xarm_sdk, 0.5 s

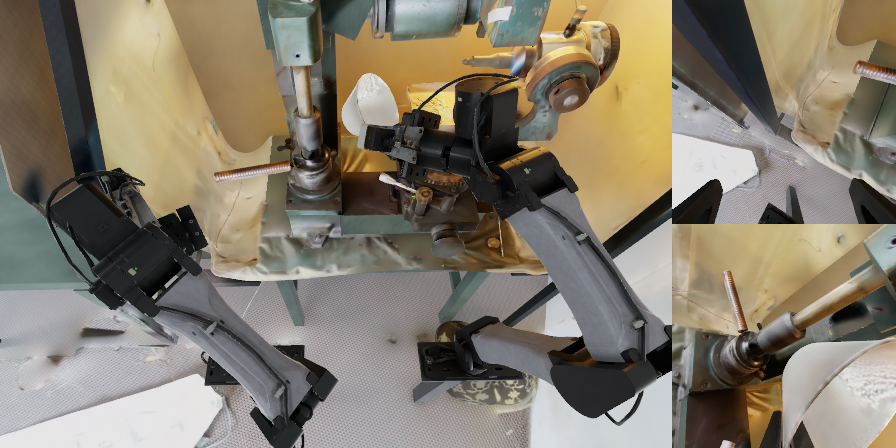R 279 -27 388, 60 72 -36, 67 -20 72, 6. L 138 334 322, 61 33 -72, 47 -88 0, 92. Camera -155 38 823, 53 1 -85, -1 -100 -2
right.set_servo_cartesian([279.3, -26.5, 388.4, 116.5, -36.5, 123.7])
right.set_gripper_position(57)
left.set_servo_cartesian([138.1, 333.9, 322.3, -179.7, -44.3, 28.1])
left.set_gripper_position(850)

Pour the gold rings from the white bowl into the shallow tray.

right.set_servo_cartesian([265.5, 18.1, 341.4, 126.9, -28.1, 122.8])
right.set_gripper_position(43)
left.set_servo_cartesian([137.9, 333.8, 322.5, -179.6, -44.3, 28.1])
